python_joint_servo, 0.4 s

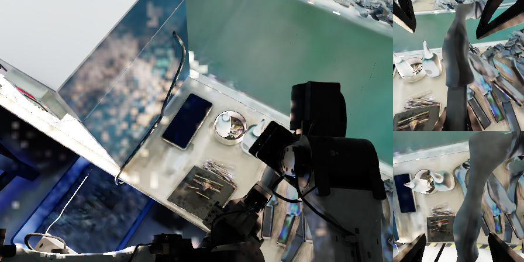R joints 26 108 106 -68 1 34, 392 -43 208, 32 13 -94, -11 -98 -18, 79. L joints -56 87 45 4 -39 -27, 304 -36 148, 86 -15 -48, -18 -98 -1, 23. Camera 150 0 756, 35 20 -91, 50 -87 0
right.servo_j([0.452, 1.888, 1.855, -1.180, 0.020, 0.586])
right.gripper.move(0.079)
left.servo_j([-0.985, 1.523, 0.778, 0.070, -0.688, -0.463])
left.gripper.move(0.023)

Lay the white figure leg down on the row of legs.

right.servo_j([0.455, 1.957, 1.796, -1.134, 0.083, 0.606])
right.gripper.move(0.080)
left.gripper.move(0.000)
